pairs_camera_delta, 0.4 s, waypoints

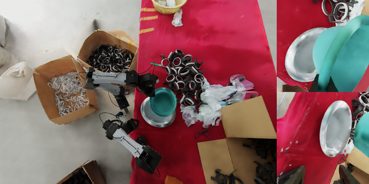R -22 215 940, 56 -15 81, 60 -60 -53, 58. L 101 22 950, 55 47 69, 65 27 -71, 14. Camera 1103, 0 -30 -95

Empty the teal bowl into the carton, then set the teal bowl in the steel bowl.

R: position x=+0 y=-1 z=+0 rotation rx=+0.0 ry=+0.0 rz=-0.3 grip=+1 | L: position x=+15 y=+21 z=+11 rotation rx=-2.2 ry=-6.3 rz=-8.5 grip=-14
